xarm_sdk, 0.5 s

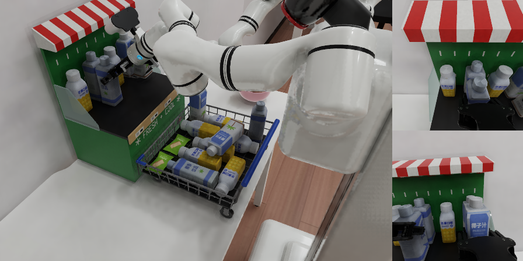R 586 -140 277, 95 0 -31, 0 -100 1, 49. L 591 23 289, 74 1 -67, 0 -100 -1, 46. Camera 6 646 783, 33 -68 -65, -90 -44 0
right.set_servo_cartesian([586.5, -139.5, 277.0, 178.9, -72.2, 1.2])
right.set_gripper_position(666)
left.set_servo_cartesian([590.6, 23.0, 289.3, -179.5, -48.1, -0.1])
left.set_gripper_position(633)

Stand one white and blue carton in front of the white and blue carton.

right.set_servo_cartesian([593.7, -139.9, 267.9, 179.8, -72.5, 0.1])
right.set_gripper_position(81)
left.set_gripper_position(28)
